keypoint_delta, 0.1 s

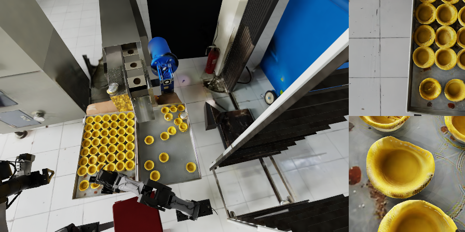R -422 1031 119, -64 77 4, 6 0 100, 76. L -626 769 122, -10 90 43, 98 1 21, 92. Camera 1062, 0 87 50, 100 0 0

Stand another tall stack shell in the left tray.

R524448499501503496503503504 L500500500500500500500500500
